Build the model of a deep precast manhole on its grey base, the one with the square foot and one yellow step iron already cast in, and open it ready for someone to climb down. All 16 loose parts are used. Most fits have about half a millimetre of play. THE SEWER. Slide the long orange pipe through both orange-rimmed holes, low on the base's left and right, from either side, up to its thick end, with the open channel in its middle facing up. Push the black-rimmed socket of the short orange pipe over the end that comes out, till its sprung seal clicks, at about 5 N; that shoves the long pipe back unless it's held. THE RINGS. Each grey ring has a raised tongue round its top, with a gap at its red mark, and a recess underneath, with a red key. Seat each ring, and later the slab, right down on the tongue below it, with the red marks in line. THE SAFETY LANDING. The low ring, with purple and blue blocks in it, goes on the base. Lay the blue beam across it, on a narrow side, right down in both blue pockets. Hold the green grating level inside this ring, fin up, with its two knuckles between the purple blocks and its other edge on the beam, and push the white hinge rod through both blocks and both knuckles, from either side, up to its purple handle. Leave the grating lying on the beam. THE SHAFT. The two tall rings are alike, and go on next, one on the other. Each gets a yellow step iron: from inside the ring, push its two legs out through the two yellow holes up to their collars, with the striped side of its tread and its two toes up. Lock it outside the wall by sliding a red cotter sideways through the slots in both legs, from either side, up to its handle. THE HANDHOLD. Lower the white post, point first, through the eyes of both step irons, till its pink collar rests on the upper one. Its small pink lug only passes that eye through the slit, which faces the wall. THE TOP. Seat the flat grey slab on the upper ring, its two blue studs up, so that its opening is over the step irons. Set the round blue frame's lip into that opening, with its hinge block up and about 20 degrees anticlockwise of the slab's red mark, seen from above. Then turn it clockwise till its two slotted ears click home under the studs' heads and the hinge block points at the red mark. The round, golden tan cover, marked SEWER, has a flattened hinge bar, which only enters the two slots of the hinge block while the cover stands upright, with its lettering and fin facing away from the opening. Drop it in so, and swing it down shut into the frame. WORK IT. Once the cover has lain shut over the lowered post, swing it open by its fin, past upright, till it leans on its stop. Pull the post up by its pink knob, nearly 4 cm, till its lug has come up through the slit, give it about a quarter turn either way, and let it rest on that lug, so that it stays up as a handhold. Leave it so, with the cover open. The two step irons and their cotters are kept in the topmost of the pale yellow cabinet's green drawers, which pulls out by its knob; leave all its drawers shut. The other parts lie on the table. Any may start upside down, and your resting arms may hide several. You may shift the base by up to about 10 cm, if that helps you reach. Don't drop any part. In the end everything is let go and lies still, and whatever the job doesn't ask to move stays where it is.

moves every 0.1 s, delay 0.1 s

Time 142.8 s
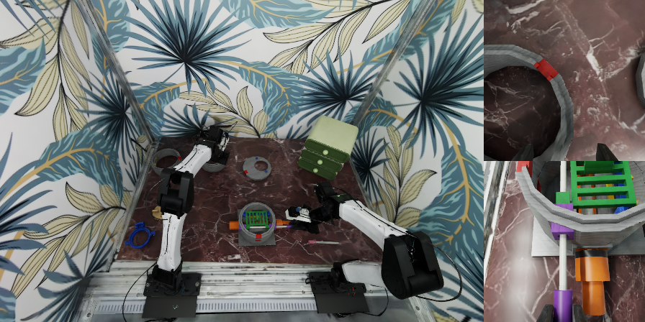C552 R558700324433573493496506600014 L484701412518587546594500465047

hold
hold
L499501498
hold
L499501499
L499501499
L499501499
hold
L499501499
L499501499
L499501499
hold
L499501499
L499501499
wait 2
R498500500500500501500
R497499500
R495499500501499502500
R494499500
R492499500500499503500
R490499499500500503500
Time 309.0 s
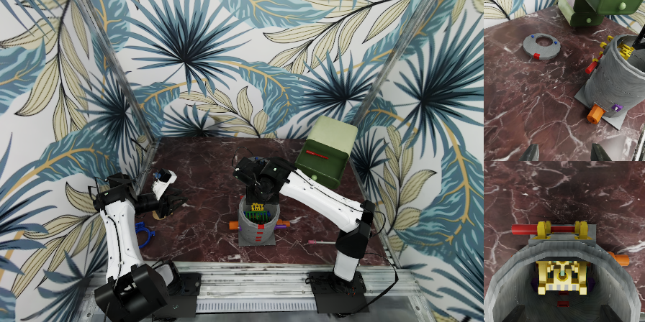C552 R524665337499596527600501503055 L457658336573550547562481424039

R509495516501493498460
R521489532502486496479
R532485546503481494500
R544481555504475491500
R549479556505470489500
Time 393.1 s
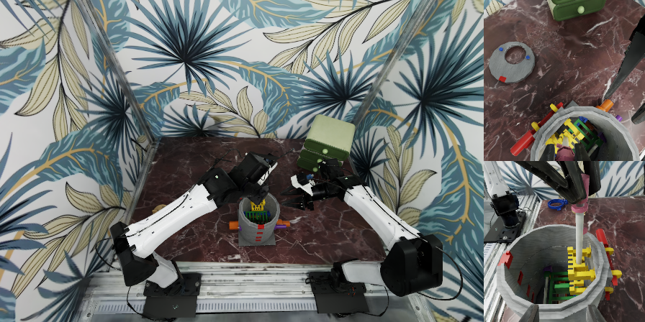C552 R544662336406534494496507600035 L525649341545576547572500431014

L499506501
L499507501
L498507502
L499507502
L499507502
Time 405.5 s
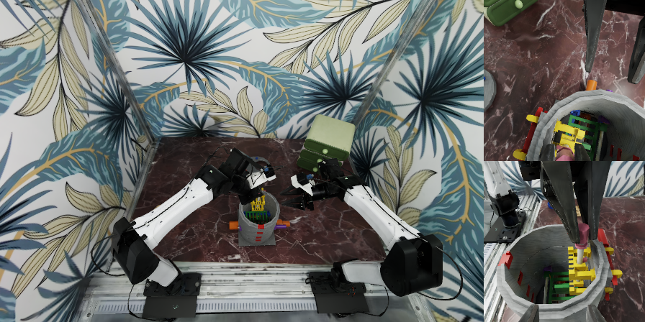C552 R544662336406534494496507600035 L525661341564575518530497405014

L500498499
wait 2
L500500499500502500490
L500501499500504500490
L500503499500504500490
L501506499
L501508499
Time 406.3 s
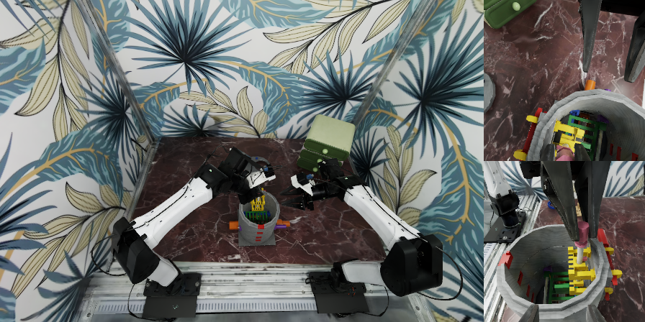C552 R544662336406534494496507600035 L525661341565574517528497404014

L501510499
L501513499
L501515500
L500516500
L500516500
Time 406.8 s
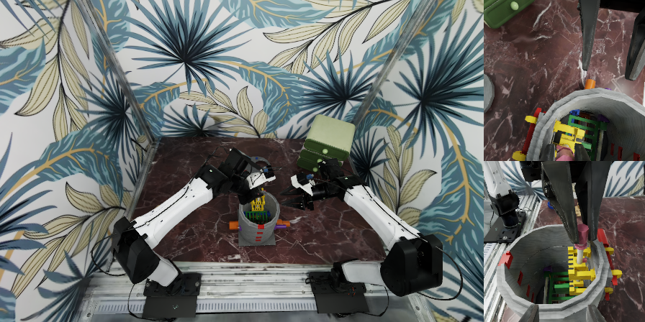C552 R544662336406534494496507600035 L525662341565574516527497404014

L500517500
L500516500
L500516499
L500516500
L500515500
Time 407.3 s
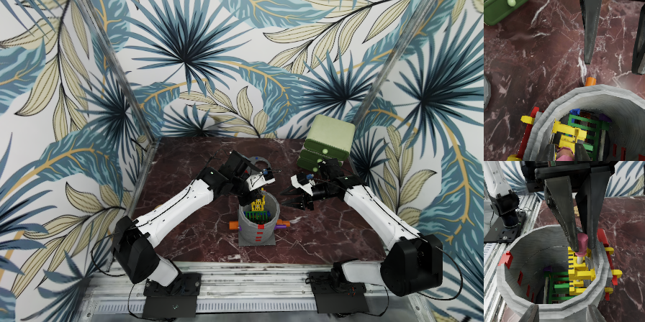C552 R544662336406534494496507600035 L525666341565574515526497404014

L499515500
L500516500
L499516500
L499513501
L500500500500500500490
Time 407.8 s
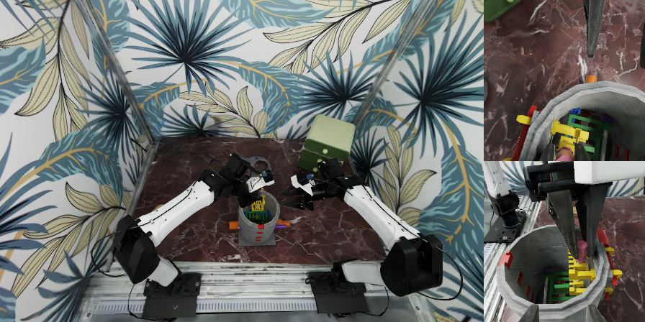C552 R544662336406534494496507600035 L525669341565574515526497404014

L500500500
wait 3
L500503500
L500506500
L500508501
L499510501
L500510500
L500510500
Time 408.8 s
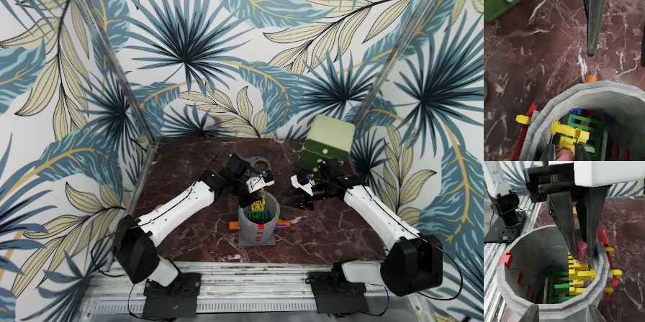C552 R544662336406534494496507600035 L525669341565574515526496404014

L500509500
L500509500
L500509500
L500509500
L500507501
L500500500
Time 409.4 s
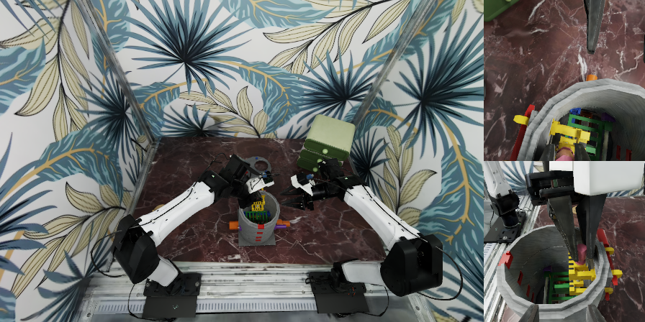C552 R544662336406534494496507600035 L525670341566574515526497403014

hold
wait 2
L500500500500500500514
L500500501500500500509
L500500501500500500507
L499501502
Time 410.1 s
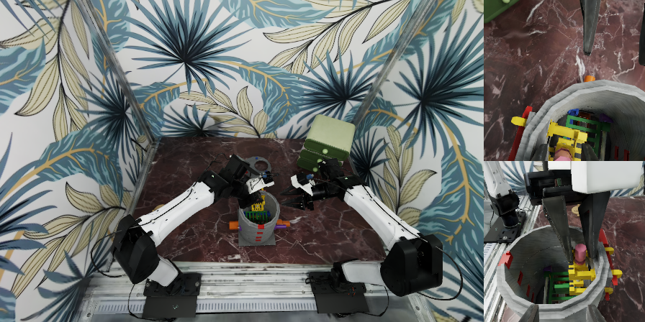C552 R544662336406534494496507600035 L526670341567573514525496403023

L499501502
L498501502
L498501502
L499501502
L499501502
L499501502
L499501502
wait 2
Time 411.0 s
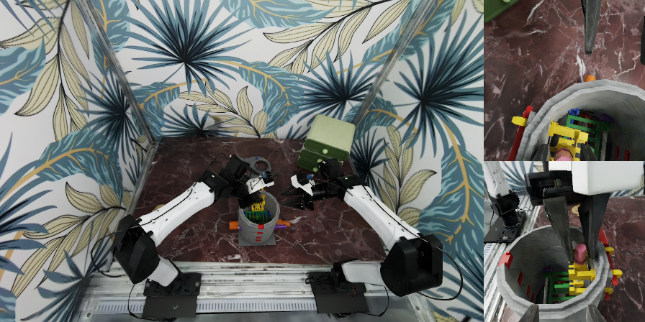C552 R544662336406534494496507600035 L525670341566574514525496403023

hold
hold
R500500510499503495540 L498497499
R499499522497506490540 L496494498
R501498546494513480534 L490489497
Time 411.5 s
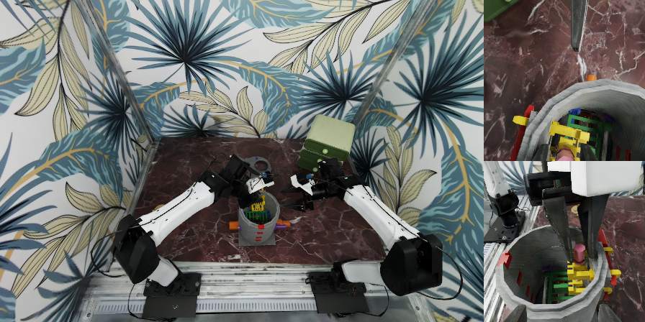C552 R544661337407535495497507600064 L525670341566574514525496403022

R503499564490520472514 L484483496
R509502578487529465508 L471476498499499500500
R516506583486536462500 L461468500
R524509582487543462500 L443466504499497497500
R530510580489548463500 L429470506498495497500
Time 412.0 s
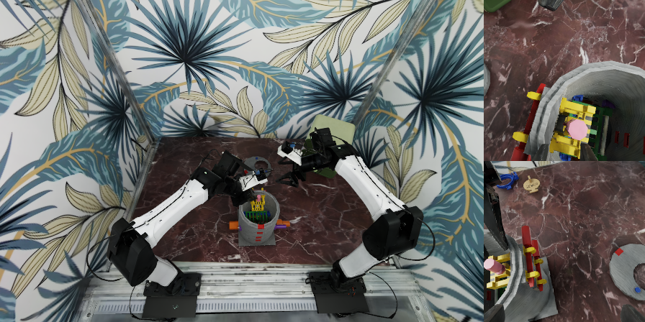C552 R543656365424563514526510596088 L517667343564575515529494404022

R529516572492548467500 L416479499495493494500
R527520566495547471500 L412483490494494490500
R511538553495540479500 L415487477496492485500
R497550545496534486500 L421492466497492482500
R479563534497526492500 L438491459501491479500
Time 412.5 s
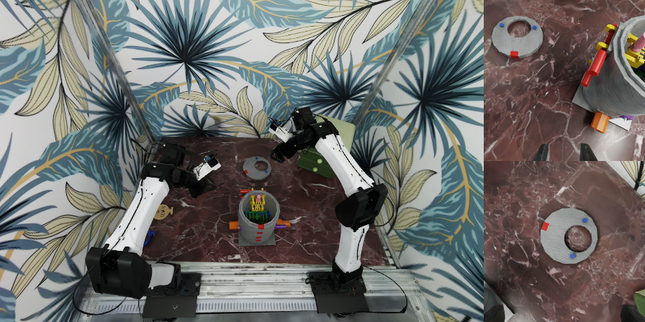C552 R545662392462585537570500572088 L478662348564571528550488414022

R467567532501521496500 L449486460506489477500
R460570526503518500500 L470483465509492480500
R457573522504517502500 L485481472510494483500
R461568521505516503500 L501483481508500487500
R465562520506514503500 L507486486506502490500
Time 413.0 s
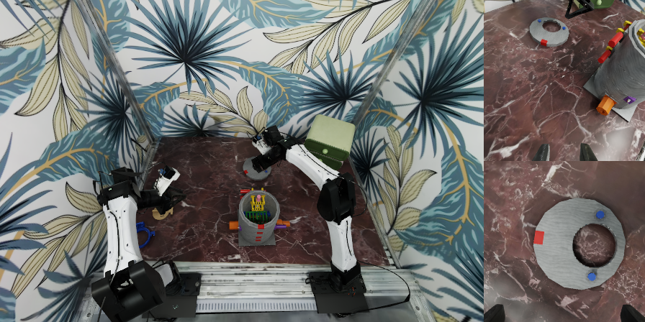C552 R530691396473589536582501558088 L455662339568558545565483426022

R477544521506512503500 L509488490504502492500
R486531520506509502500 L509490491502502493500
R495515518506507502500 L509490492501501494500
R499507515506506501500 L508491492501501494500
R501503511505504500500 L508491492501501494500
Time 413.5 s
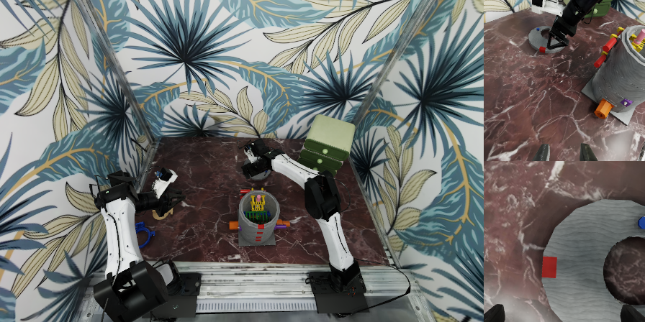C552 R521707399473588539586503551088 L455660338570554547563483424022

R502504509504504499500 L507492493501501495500
R503505506503503498500 L505495495500501497500
R503506506503503498500 L502498498
R503506504502502498500
R502507502
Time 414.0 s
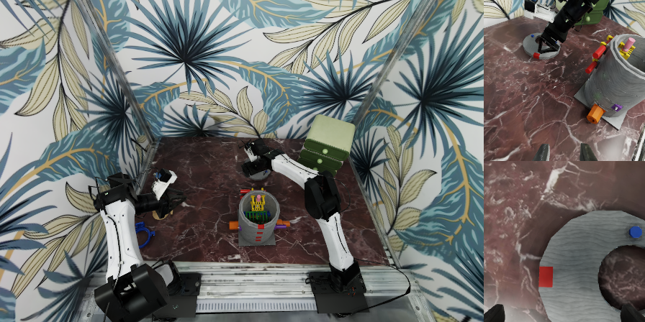C552 R521706402474586543587502549088 L457658336573550546562481424022

R501505500
R500503500
hold
hold
hold
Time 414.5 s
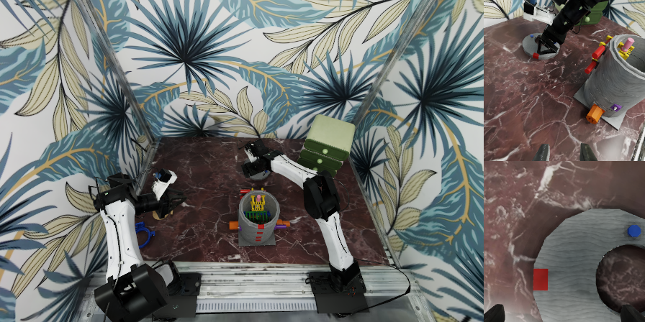C552 R521708402476586544588500548088 L457658336573550546561481423022

hold
R499504503
R498509505
R497511507500501500500
R497505507
R496499509
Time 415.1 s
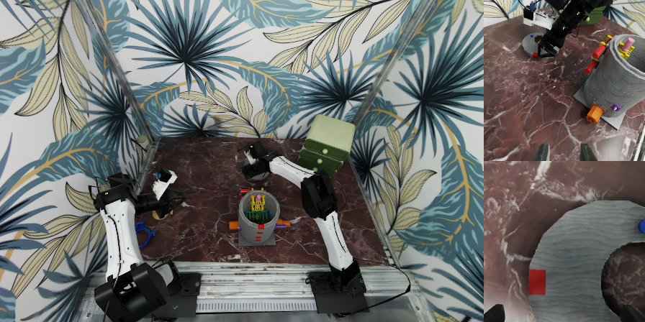C552 R521713402477588542588500548088 L457658336573550546561480424022

R495494511503501502500
R495495512504501502500
R496498512503501502500
R497501510
R497499509
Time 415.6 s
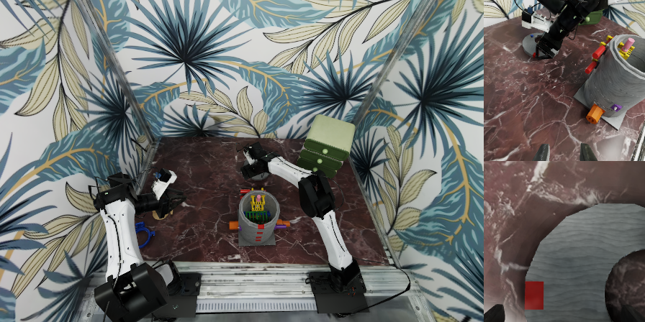C552 R520715403477588543588500547088 L457658336573550546561481424022

R498495508
R498491508503501501500
R498490508503501502500
R498490508503501502500
R499492506
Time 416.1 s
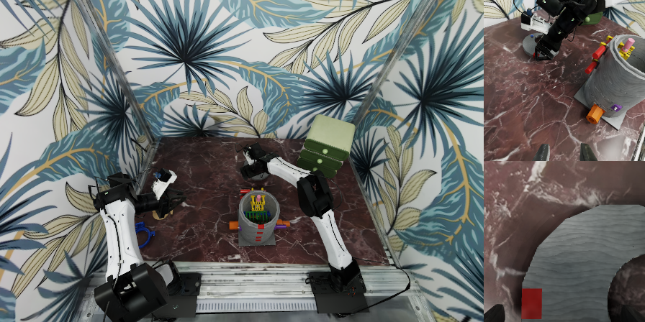C552 R520716404477587543588500547088 L457658336573550546561481423022

R499493505
R500495504
R500496503
R501496502
R501498501
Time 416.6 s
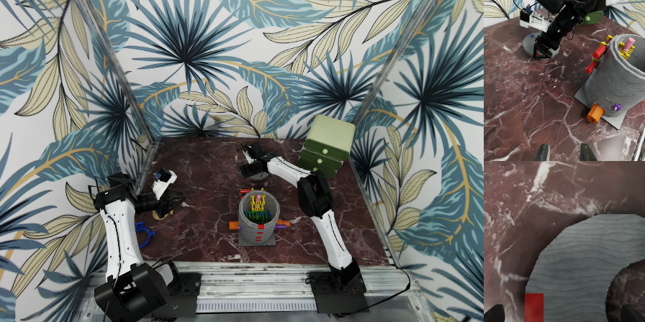C552 R519715405476586544589501546088 L457658336573550546562481424022

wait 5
R501502501
R500505502499500499500
R500506502
R499509502
R500514501
R500516500497499498500
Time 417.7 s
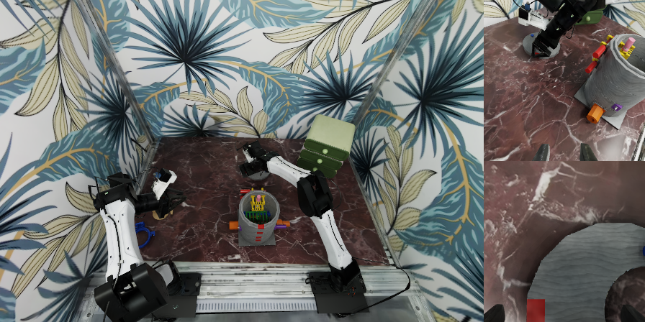C552 R518714407476586546589501546088 L457658336573550546562481424022

R501513499
R501510498
R501507497
R501507497
R501507497
R501507497
R501507497
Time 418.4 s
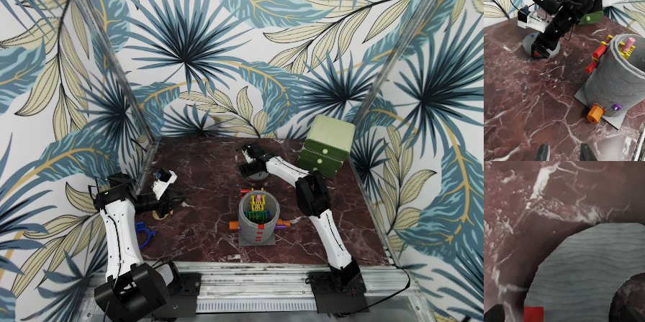C552 R518716407476586545589501546088 L457658336573550546562481424022

R501506498
R501503498
R500501499
hold
hold
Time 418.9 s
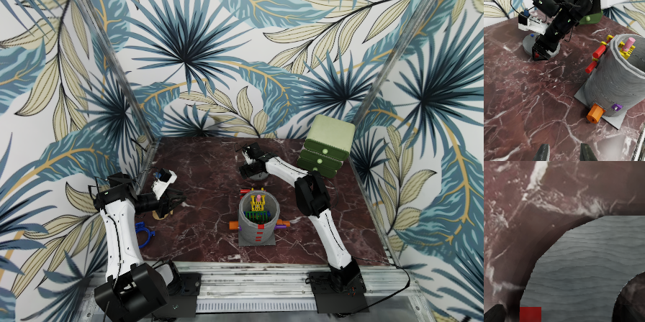C552 R518718406477587543588500547088 L457658336573550546562481424022

R499499500501500501460
R500499500501500501460
R500499500501500501460
R500499500501500500460
R499499500500500500460
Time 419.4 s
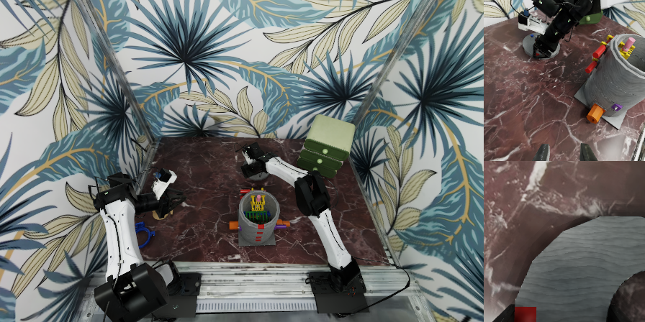C552 R519718407477587544588500547066 L457658336573550546562481424022

R500499500500500500460
hold
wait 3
R499491499 L499499499495497501518
R498482498501499500490 L497499498490494502518
R494465492500496500490 L491498496481485503509
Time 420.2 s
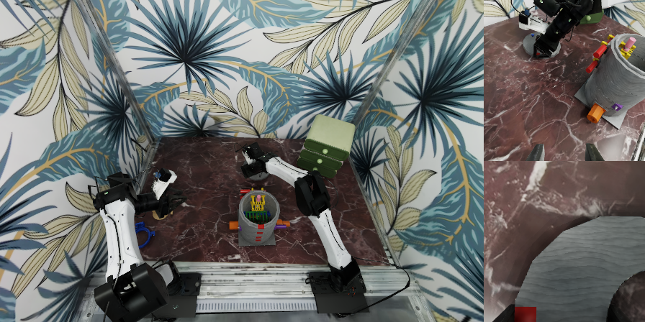C552 R519718407477587544588500547066 L456658336572551546563480425035

R492447487500493500490 L487498493472477504500
R487424473500487500490 L482497490467469505500
R479404463502482501490 L479495487465463506500
R476396453503478502490 L475493483466456505500
R476398447503476502490 L471492481467451505500
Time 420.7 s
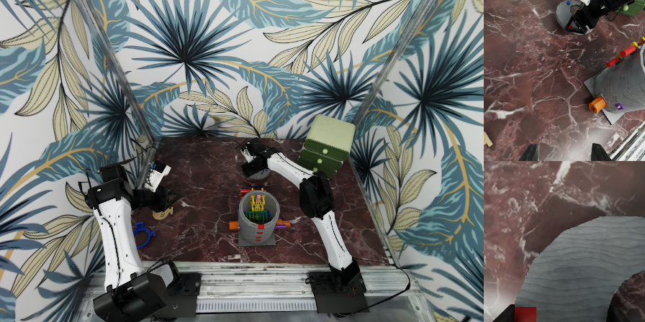C552 R517704399475589538583499556066 L450654335554570547583466456040

R485408438501474501490 L468492479470446505500
R492417433499474499490 L466492478473443505500
R499425426499473498490 L463505480476441504500
R502427422499472499490 L459517483478440504500
R506438416499471500490 L458537486479441504500
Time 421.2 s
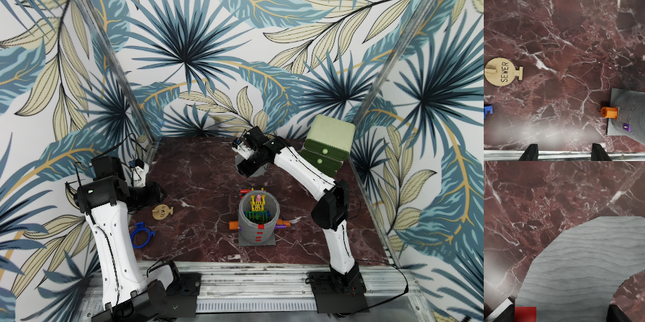C552 R511673378464588530562499578066 L439650330519587545591468524040

R509450413499470500490 L457552489479443505500
R514468407498467500490 L457565489481443507500
R515479404499465500490 L455568490484442511500
R517489408499465501490 L455569486487441516500
R517492415500467503490 L456567482490441520500
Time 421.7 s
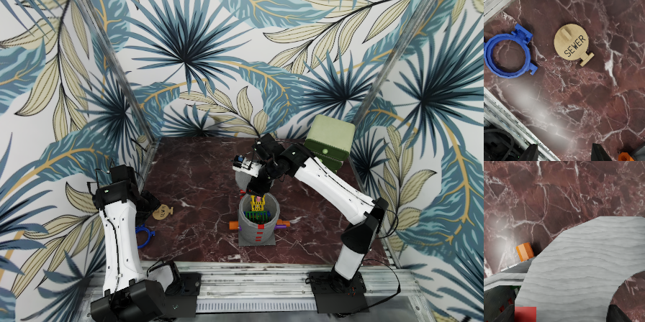C552 R517659345456589513529500596066 L426673323492598519554488583040

R515499432500472505490 L457563476495443525500
R513505446501477505490 L459559472498445528500
R506506466501484505490 L462550473500453528500
R499504480501489505490 L465541475502461527500
R494498490501493505490 L470528483504473523500
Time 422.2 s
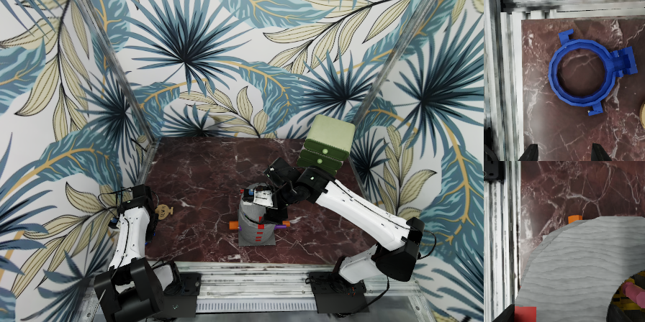C552 R524663322454589499501501600066 L415699313466594493495506600040

R494495493501495505490 L476519487504481518500
R495492494501496505490 L481509493503488513500
R496491493501497504490 L486505494501493510500
R497490493500497504490 L491503494498496507500
R498490492500497503490 L494503491497497505500
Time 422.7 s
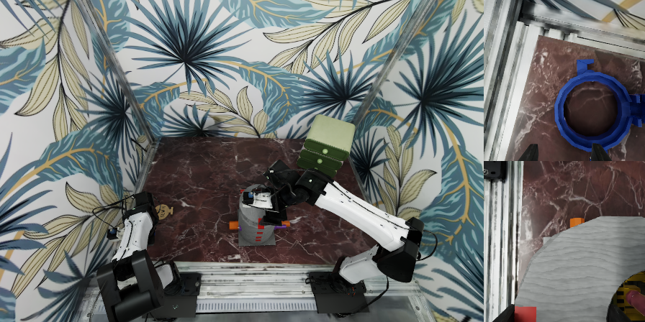C552 R524665322453588499497500600066 L409705311455589491476498597040

R498491493500498503490 L496502490496498505500
R499494495 L496502490496498504500
R499496498 L496502490496498504500
L498502491497499503500
L498501494497499502500
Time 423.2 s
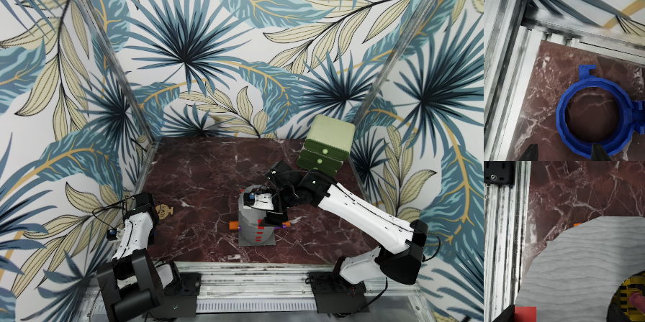C552 R523662320450587498495500600066 L409706310453588489475498597040

L499500496
hold
hold
hold
hold
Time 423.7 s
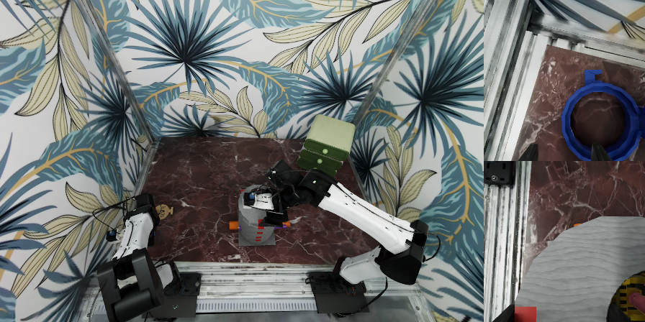C552 R523662320450587498495500600066 L408706309451586487474500596040

hold
hold
hold
hold
hold
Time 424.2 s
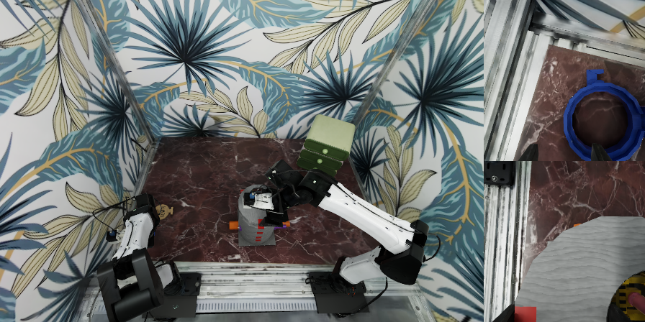C552 R523662320450587498495500600066 L408706308452587486474500596040

R501505500
R502508500
R502509500
R502511500
R502511501
R502511501
R502510501
R502508501
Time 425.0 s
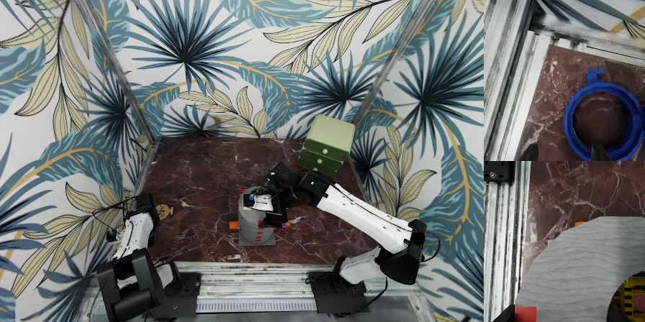C552 R523665320451587497495500600066 L408706308452587486474500596040

R502505501
R502503501
R502502501
R503503500
R503501500
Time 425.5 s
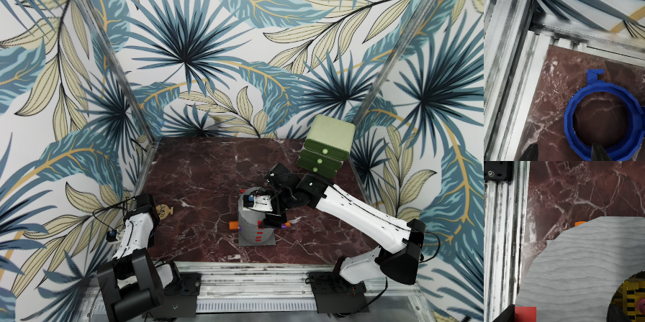C552 R523666320451587497495500600066 L408706308452587486474500596040

hold
R500498500
hold
hold
hold
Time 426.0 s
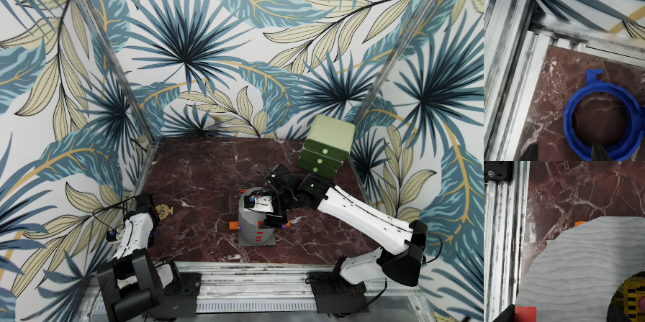C552 R523666320450587498495500600066 L408706308452587487474500596040

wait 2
R500502500500499499490
R501504501
R501505501
R500506500
R500506500
R499506501
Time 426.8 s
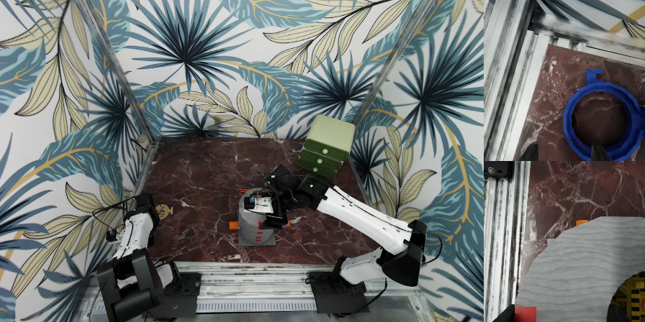C552 R524667320451587497494500600066 L408706309452587487474500596040

R499507501
R500509500
R500508500
R500507500
R500504500
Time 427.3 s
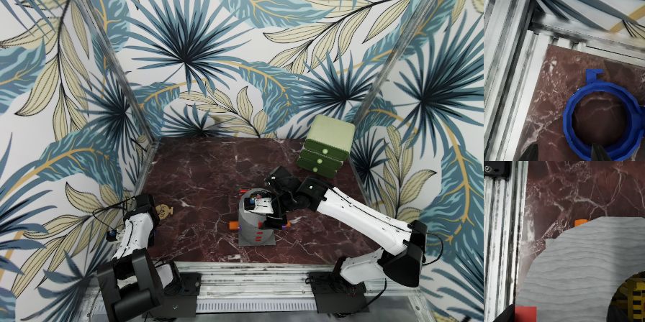C552 R524669320450587498494499600066 L408706309452587487474500596040

R500504500
R500504500
R500504500
R500504500
R500503500
R500504500
R500503500
R500503500
R500503500
R500503500
R500503500
R500503500
R500500500500500500490
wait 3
R500500500500500500518
R500500500500500500518
R500500500500500500516
R500498500
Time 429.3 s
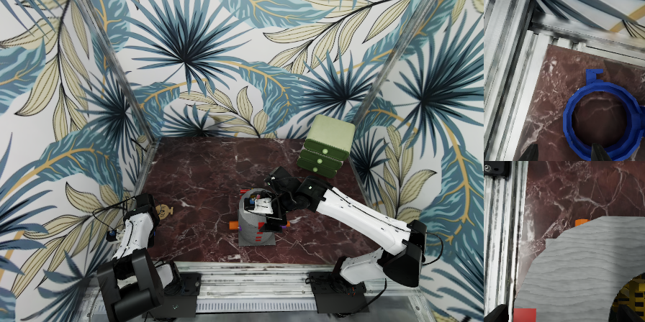C552 R524670320451587498494499600082 L408706309452587487474500596040

R500496500
R500496500
R500496500
R500496500
R500496500
R500497500
R500497500
R500497500
R500497500
R500497500
R500498500
hold
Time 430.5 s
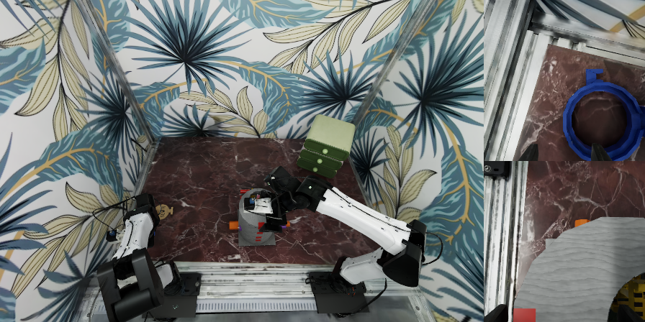C552 R524669320450587498494499600083 L408706309452587487474500596040

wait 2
R504494500 L496507499
R507488500 L492515498
R506489500 L493515497
R507489499 L494518495
R507492498 L495517497
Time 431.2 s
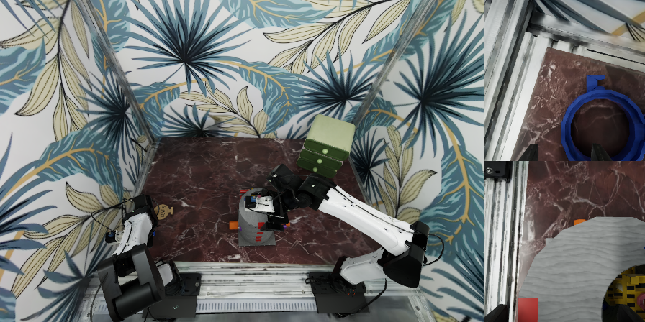C552 R525666320450587498495499600083 L406709308452587486472500596040

R507492498 L494517496
R505492498 L495516496
R504494498 L497512498
R504494498 L498509498
R505493498 L499508498
